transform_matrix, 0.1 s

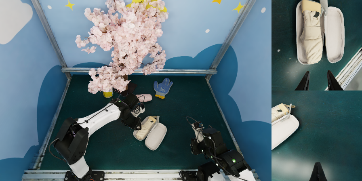R 159 -260 133, 61 13 -78, 22 -98 0, 0. L 243 31 109, -4 -45 -89, -57 -72 39, 31. Camera -122 67 891, 63 -3 -78, -1 -100 3
right matrix: 0.760 0.216 0.613 0.159 0.171 -0.976 0.132 -0.260 0.627 0.004 -0.779 0.133; gripper: 0.000
left matrix: 0.823 -0.566 -0.040 0.243 -0.520 -0.724 -0.452 0.031 0.227 0.393 -0.891 0.109; gripper: 0.031

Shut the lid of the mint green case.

right matrix: 0.722 0.261 0.641 0.163 0.199 -0.965 0.169 -0.253 0.663 0.006 -0.749 0.136
left matrix: 0.804 -0.592 -0.048 0.242 -0.538 -0.692 -0.481 0.024 0.252 0.413 -0.875 0.109; gripper: 0.030
